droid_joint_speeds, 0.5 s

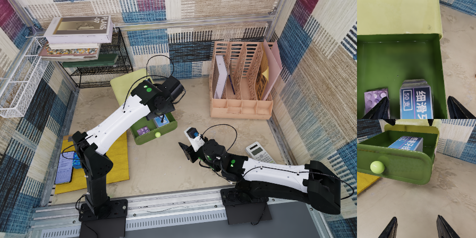R joints 59 51 18 14 20 6, 215 -70 173, 75 58 -32, 61 -79 1, 50. L joints -50 112 121 -81 -30 -65, 333 37 257, 53 11 -84, 31 -95 7, 76. Camera -150 -21 901, 55 -3 -84, -10 -100 -2

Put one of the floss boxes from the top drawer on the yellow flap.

[0.00, 0.00, 0.00, 0.00, 0.00, 0.00, 0.44, -0.01, -0.01, -0.05, 0.04, -0.01, -0.01, 0.18]
